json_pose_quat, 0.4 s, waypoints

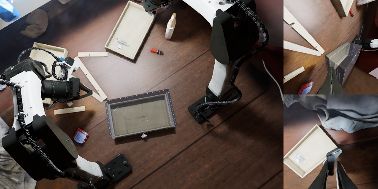R 419 -248 114, 27 -6 -96, -18 -98 1, 22. L 274 124 99, -34 -62 -71, -33 -63 70, 0. Camera 46 56 856, 15 -10 -98, -56 -83 0
{"right": {"position": [0.419, -0.248, 0.114], "rotation": [0.016, 0.986, -0.091, 0.138], "gripper": 0.022}, "left": {"position": [0.274, 0.124, 0.099], "rotation": [0.368, 0.897, -0.225, -0.096], "gripper": 0.000}}

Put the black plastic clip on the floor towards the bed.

{"right": {"position": [0.390, -0.366, 0.100], "rotation": [0.035, 0.987, -0.087, 0.132], "gripper": 0.017}}
